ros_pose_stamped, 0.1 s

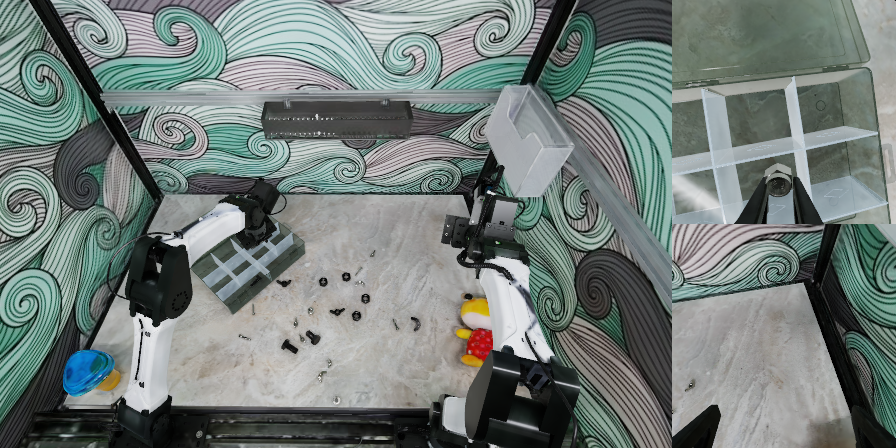R 400 -400 245, 76 -15 -64, -20 -98 0, 92. L 494 165 85, 39 19 -90, 64 -76 12, 17. Camera -109 -85 866, 64 1 -76, 1 -100 -1
right_pose: {position: {x: 0.3999, y: -0.3995, z: 0.2447}, orientation: {x: 0.900, y: -0.090, z: 0.425, w: 0.041}}
right_gripper: {position: 0.0916}
left_pose: {position: {x: 0.4935, y: 0.1648, z: 0.0849}, orientation: {x: -0.911, y: -0.346, z: -0.222, w: 0.017}}
left_gripper: {position: 0.0171}

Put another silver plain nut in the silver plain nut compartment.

left_pose: {position: {x: 0.4922, y: 0.1641, z: 0.0588}, orientation: {x: -0.912, y: -0.346, z: -0.220, w: 0.018}}
left_gripper: {position: 0.0000}
